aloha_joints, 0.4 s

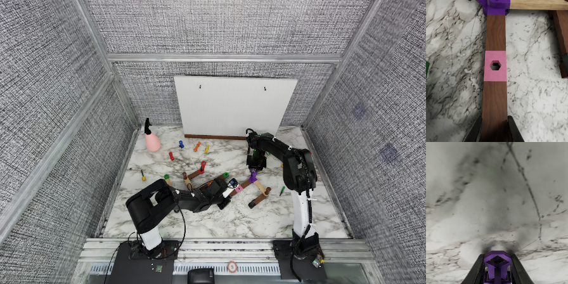R joints 18 128 99 -66 -3 29, 382 -172 18, -9 1 -100, -20 -98 1, 28. L joints -53 100 39 14 2 2, 236 -20 19, 38 -57 -73, -83 -56 0, 26. Camera -124 59 886, 64 0 -77, 0 -100 0
[-0.920, 1.741, 0.688, 0.236, 0.033, 0.034, 0.28, 0.315, 2.229, 1.720, -1.154, -0.046, 0.513, 0.30]

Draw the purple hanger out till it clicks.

[-0.914, 1.754, 0.698, 0.222, 0.026, 0.041, 0.00, 0.319, 2.206, 1.683, -1.127, -0.038, 0.516, 0.27]
